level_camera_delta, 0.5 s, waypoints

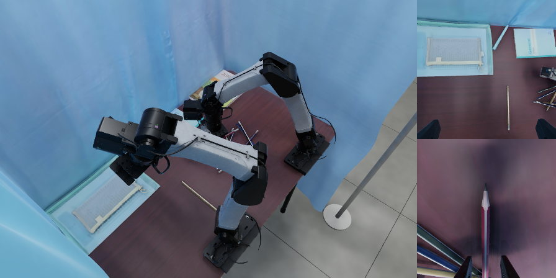R 15 978 737, 8 100 5, -51 -1 86, 31. L -190 668 443, -30 85 43, 66 -14 74, 95. Camera 1005, -1 80 60, 100 1 0

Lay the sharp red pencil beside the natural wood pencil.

R502508500500501498501 L500500500500500500500
